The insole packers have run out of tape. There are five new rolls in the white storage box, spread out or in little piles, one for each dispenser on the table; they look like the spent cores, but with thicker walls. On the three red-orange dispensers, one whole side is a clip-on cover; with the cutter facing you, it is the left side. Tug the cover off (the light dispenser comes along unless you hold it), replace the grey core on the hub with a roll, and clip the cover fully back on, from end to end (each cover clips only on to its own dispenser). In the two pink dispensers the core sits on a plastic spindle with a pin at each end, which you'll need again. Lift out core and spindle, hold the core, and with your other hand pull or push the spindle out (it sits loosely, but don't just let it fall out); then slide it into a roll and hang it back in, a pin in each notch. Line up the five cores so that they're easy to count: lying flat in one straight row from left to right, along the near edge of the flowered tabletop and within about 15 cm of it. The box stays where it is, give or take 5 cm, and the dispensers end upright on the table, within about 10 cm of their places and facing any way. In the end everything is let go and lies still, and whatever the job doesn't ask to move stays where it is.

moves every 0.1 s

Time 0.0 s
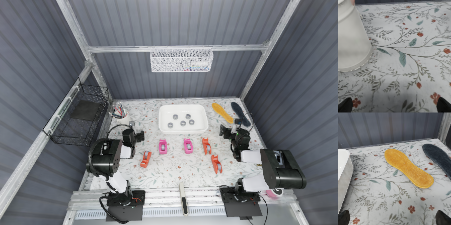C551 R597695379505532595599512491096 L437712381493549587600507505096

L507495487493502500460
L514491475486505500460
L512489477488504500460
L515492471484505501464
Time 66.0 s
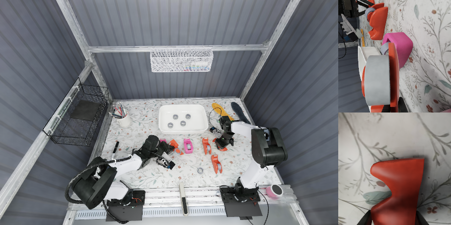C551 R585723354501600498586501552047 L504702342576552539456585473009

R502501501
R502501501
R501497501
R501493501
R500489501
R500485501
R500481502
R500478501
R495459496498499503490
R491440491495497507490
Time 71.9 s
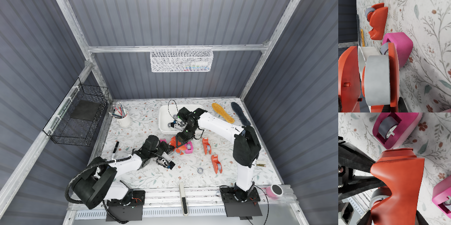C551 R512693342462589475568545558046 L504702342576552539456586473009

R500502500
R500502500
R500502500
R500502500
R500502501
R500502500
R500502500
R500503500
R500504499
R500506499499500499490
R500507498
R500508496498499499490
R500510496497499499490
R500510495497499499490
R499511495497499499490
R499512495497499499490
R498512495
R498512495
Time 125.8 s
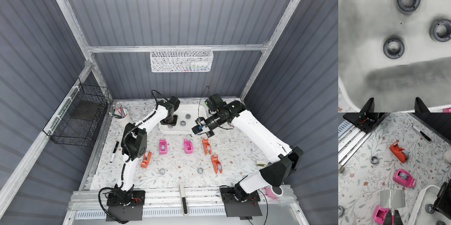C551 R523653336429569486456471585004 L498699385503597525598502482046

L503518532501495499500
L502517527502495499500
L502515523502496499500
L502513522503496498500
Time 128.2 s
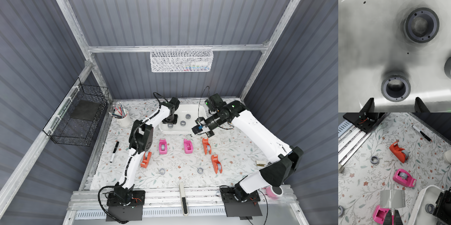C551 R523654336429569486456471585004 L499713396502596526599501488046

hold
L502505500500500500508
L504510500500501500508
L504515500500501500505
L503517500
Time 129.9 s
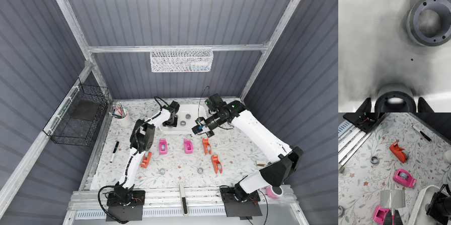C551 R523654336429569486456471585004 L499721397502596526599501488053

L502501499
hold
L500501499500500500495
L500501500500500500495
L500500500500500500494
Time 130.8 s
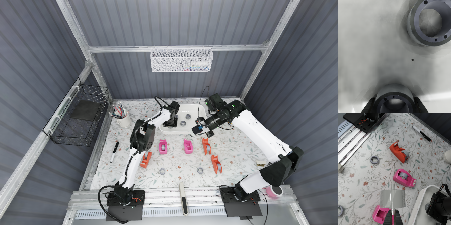C551 R523654336429569486456471585004 L499722397502596526599501488043

L500499500500500500495
L500499500500500500495
L500499500500500500507
hold
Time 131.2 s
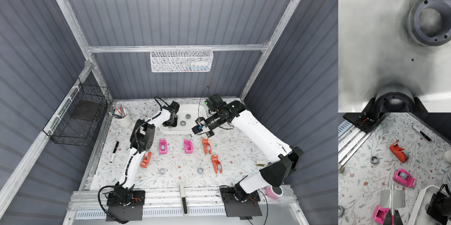C551 R523654336429569486456471585004 L499722397502596526599501488043

R495500507497498504500 L500492500
R491501513494496509500 L501486500
R486500518492494513500 L501480499501500499500
R483496519492493516500 L501475500
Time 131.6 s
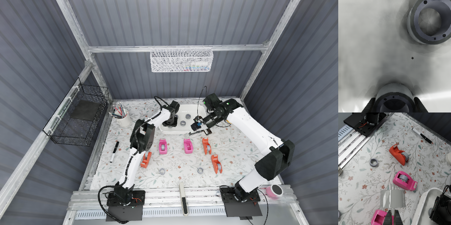C551 R521657340426564479455476586004 L499721396501597525599502488043

R479490516493492519500 L501466497509505497500
R476488514494492520500 L501454494516510494500
R479487508496494517500 L502443493522514492500
R483487503498496513500 L508434500528516489500
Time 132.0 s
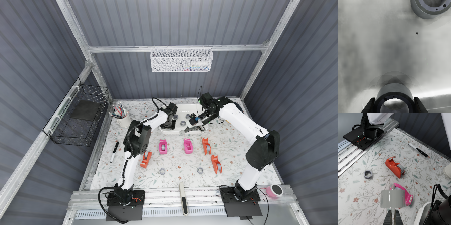C551 R515658345419551470454476585004 L495716390504595531598502481043

R487486499500497509500 L512435504531517487500
R489487498501498506500 L512442501531518487500
R491490498501499504500 L512447497530519487500
R492491498501499503500 L513446495530519487500
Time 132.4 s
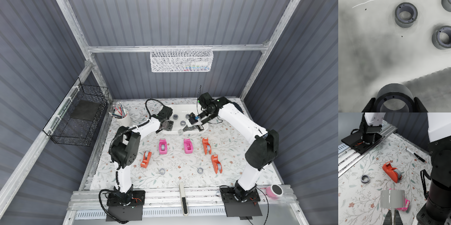C551 R513656345418548470454474585004 L494705386517585549594500467043

R494491498500499503500 L513443494530520487500
R496492498 L513440492531520486500
R496492498 L512440490532520486500
R496492498 L511441487532520486500
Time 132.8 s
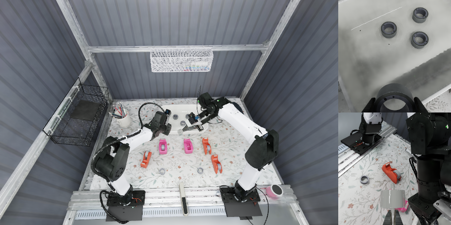C551 R513656345417547470454473585004 L495696379534571562587502451043

R496493498 L510441485531520487500
R497495499 L509440485531519487500
R499498500 L507440483532519487500
L507441479532520487500
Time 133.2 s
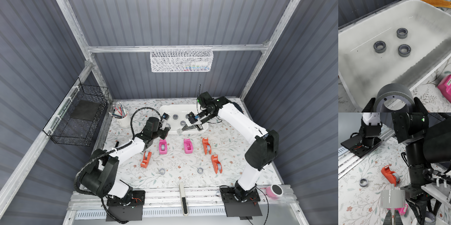C551 R512654344417546469454473584004 L494687372549553569579507439043

L506442476532520487500
L506441474532520487500
L506441471532521487500
L505441469532521487500
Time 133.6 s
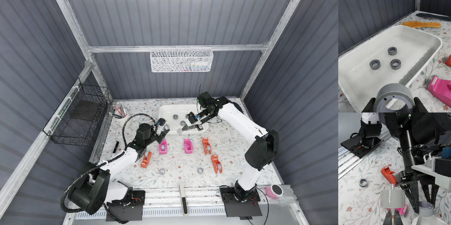C551 R512654344417546469454473584004 L494678364564533569569514429043

L505442466532521488500
L505443462532521488500
L505444458532521489500
L504446456532521489500
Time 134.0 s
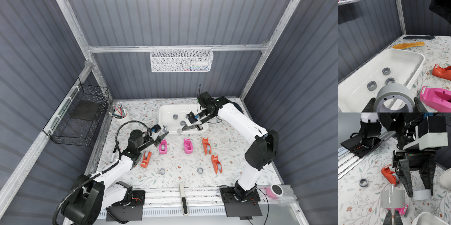C551 R512654344417546469454473584004 L494668355577511563559525423043

L505449454532521489500
L507453452532521490500
L510459452531520490500
L511463455529518491500
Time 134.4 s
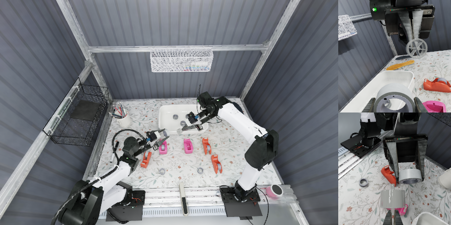C551 R512654344417546469454473584004 L495660345586492550549537421043

L511467460527515492500
L508473470521511494500
L509479481516508495500
L510483489512505496500
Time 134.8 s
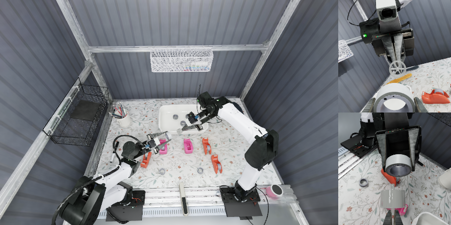C551 R512654344417546469454473584004 L499656339590482539543546422043

L512486492509504497500
L507484493509502497500
L505480497509501497500
L505480500508500497500
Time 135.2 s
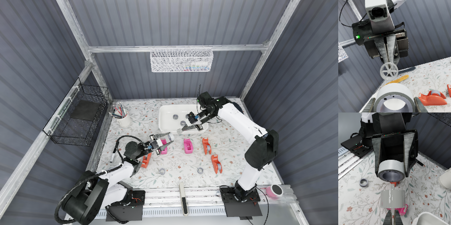C551 R512654344417546469454473584004 L502657338591482536541547422043

L507481501508500497500
L508483501507500497500
L507483501507500497500
L504482499507500496500
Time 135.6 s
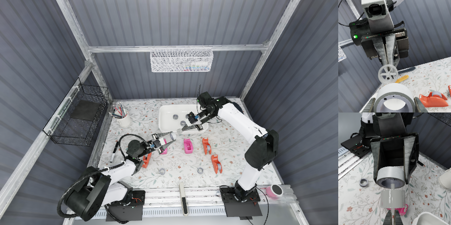C551 R512654344417546469454473584004 L504658339591482536540547422043

L501481498508500496500
L500481497508500496500
L500481496507500496500
L499481496507501496500
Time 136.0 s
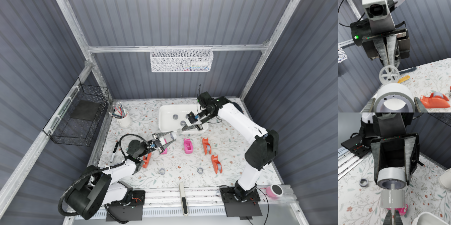C551 R512654344417546469454473584004 L504657340591481537541548422043

L500482496507501497500
L499483496506501497500
L499488496505501498500
L499493496503501499500
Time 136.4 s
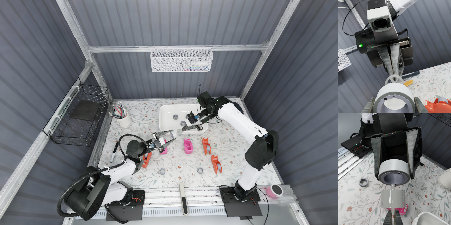C551 R512654344417546469454473584004 L504653339591477536542551425043

L500497498
hold
hold
hold
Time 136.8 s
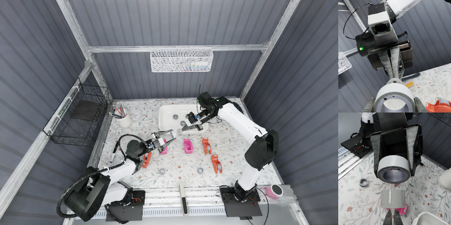C551 R512654344417546469454473584004 L504652339591476535542551425043

L500502500
L500502500
L500502501
L500503501
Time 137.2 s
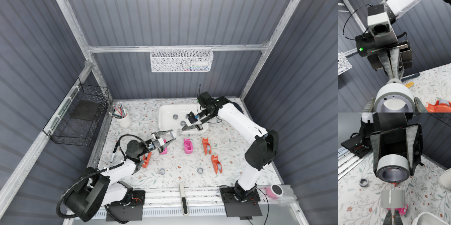C551 R512654344417546469454473584004 L504652338591476534542552425043

L500503501
L501502501
L501502500
hold
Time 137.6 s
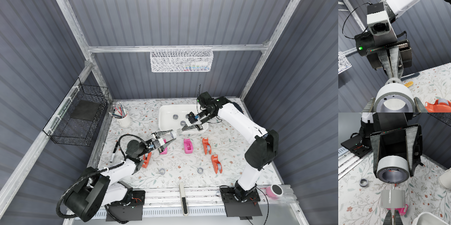C551 R512654344417546469454473584004 L504652338591477535542551425043

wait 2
R499500499
R497500498
R496500497
R495500497500500501500
R494500496
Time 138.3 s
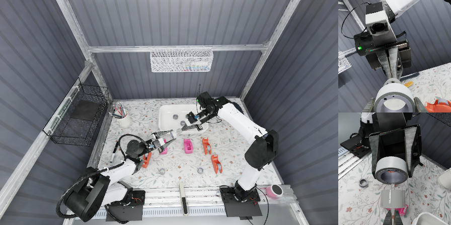C551 R511654345417546469454473584004 L504653338591477534541551425043

R493500495
R494500494500499501500
R494500493
R494500493
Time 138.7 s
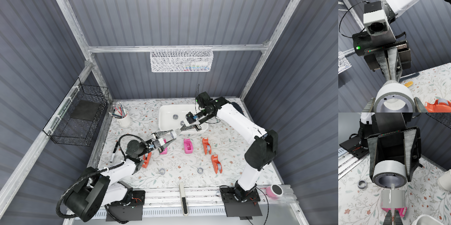C551 R509654344417545469453472584004 L504653338591477534542551425043

R494500493500499501500
R494500493
R495499493
R495500493
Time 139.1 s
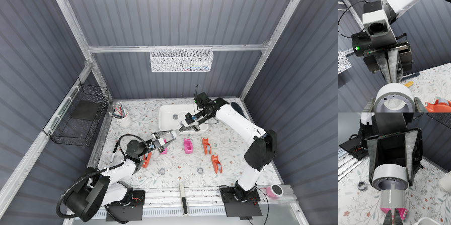C551 R508655343417545468453473584004 L504653339591477535542551425043

R495499494
R496499494500499502500
R496499494
R495500493
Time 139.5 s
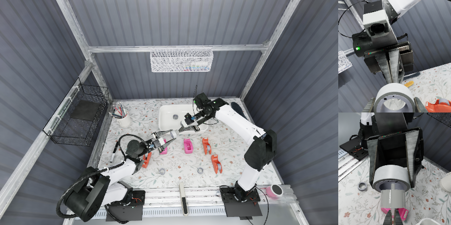C551 R507655343417545468453473584004 L504653339591477535542551425043

R494500493
R494498493502500500500
R495497493503502498500
R495496493504503496500 L500499498
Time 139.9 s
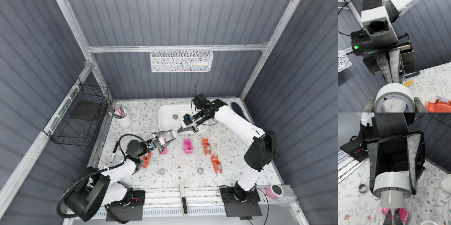C551 R506655342417545467453474584004 L504653339591477536542551425043

R496496493505504494500 L500498498
R497496494506504494500 L499498499
R497496496506504493500 L499498499
R498496497506504495500 L499498499
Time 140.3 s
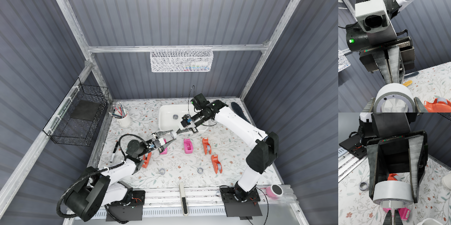C551 R505655340419551470453475585004 L505653339591478535541551424043

R499496499505503497500 L499498500
R500496500504502498500 L499498500
R500496500504502499500 L499498500
R500496500504502499500 L499498500
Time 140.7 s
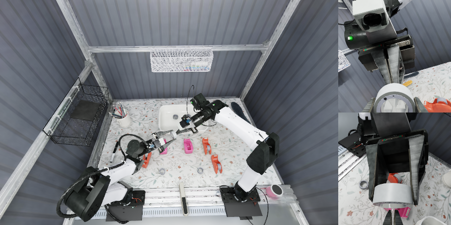C551 R504655340420553472454474585004 L505653339591478535541551424043

R500497500503501500500 L499498500
R500497500
hold
hold
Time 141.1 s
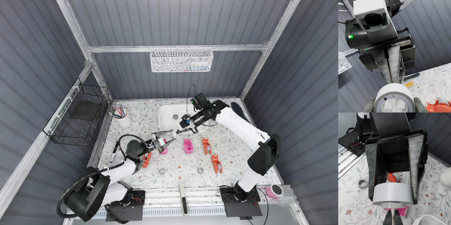C551 R505654340420554474454473585004 L504652338591476534542552425043

hold
R500500500501500500517
R500501500500500500517
R500500499500500500511
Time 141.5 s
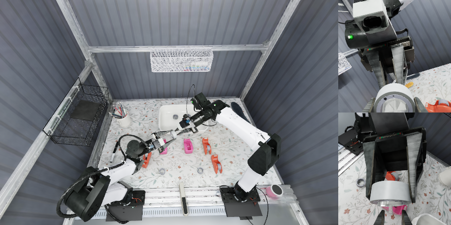C551 R504654341420554475454472584019 L504652338591476534542552425043

R500500498 L501502501
R501500497 L501502500
R501500497 L500502501
R504498498 L500502501
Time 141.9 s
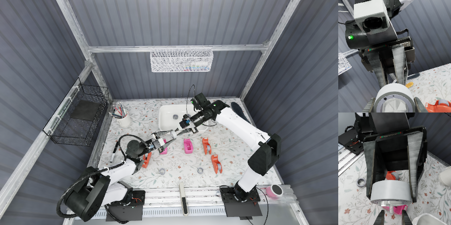C551 R505655341420554475455472584019 L504652338591476534542552425043

R507496500 L500502501
R511495501499501500500 L500502501
R513493502498503500500 L500502501
R517492502497510499500
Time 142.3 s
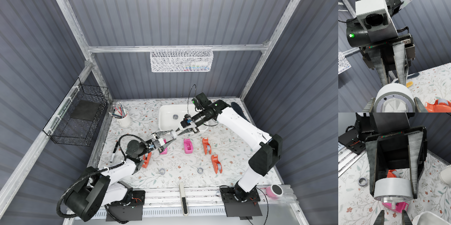C551 R507654341420555476456473586019 L504653338591477534541551425043

R520493502495516497500
R520495502493521496500
R517494507493524495500
R515496509492526495500
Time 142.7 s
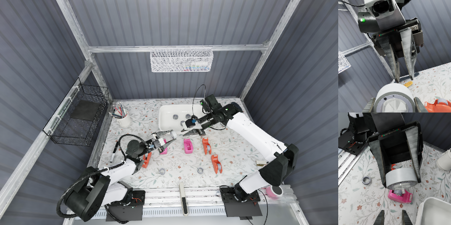C551 R513651338418556487471479593019 L505653338591477534541551425043

R514497511492528494500
R514497510492528494500
R513495509492529494500
R511494507492529494500
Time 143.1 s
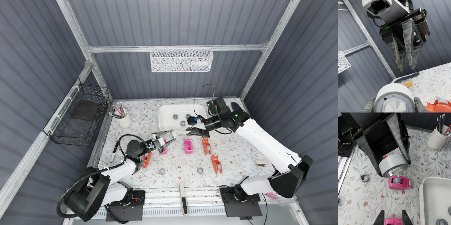C551 R518650339421561504495488599019 L504653339591477534542551425043

R508494504492528494500
R505493503492528494500
R504493503492529494500
R501492503492530493500
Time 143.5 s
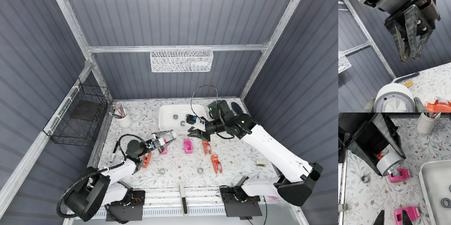C551 R519648336427567517518495598019 L504653339591477535542551425043

R499490503492531493500
R497487504493531494500
R495488505493532494500
R493493507493532493500
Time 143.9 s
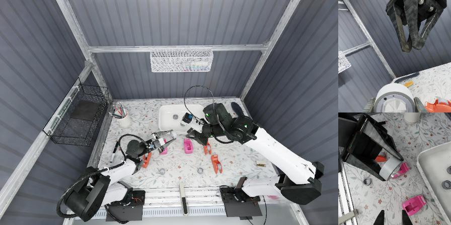C551 R517643333437572529541500591019 L504653339591477535542551425043

R490498508492533493500
R490501509492533492500
R490501510493533492500
R489500510493533492500
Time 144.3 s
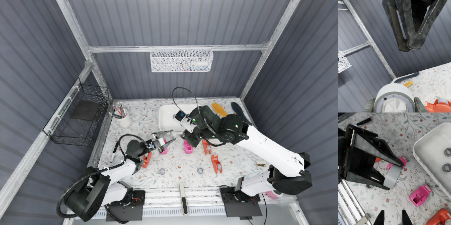C551 R512642332450579536563504577019 L504653339591477535542551425043

R489502510494532492500
R495504510496525494500
R497507510497522494500
R498506509497520494500
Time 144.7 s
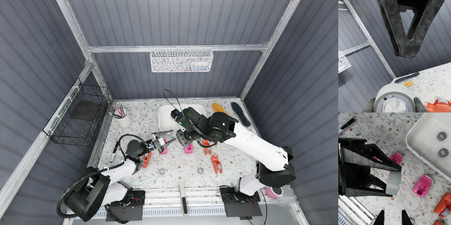C551 R509643332463583541579505561019 L504653339591477535542551425043

R493503509498518495500
R491505508499516495500
R496509508500512494500
R498510510501509495500
